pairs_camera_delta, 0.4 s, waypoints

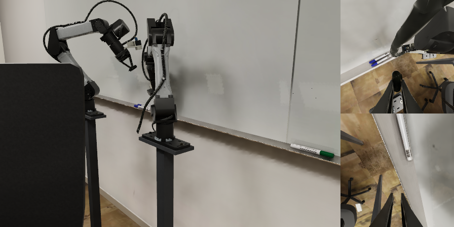R -37 -40 1405, 22 90 39, 91 -33 24, 17. L -195 -232 1456, 57 77 28, 24 17 -95, 18. Camera 330, 0 -98 -22

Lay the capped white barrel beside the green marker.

R: position x=-11 y=-17 z=+55 rotation rx=+5.5 ry=-8.4 rz=-9.8 grip=-1 | L: position x=-18 y=-9 z=+6 rotation rx=-1.6 ry=-4.2 rz=-3.4 grip=-18
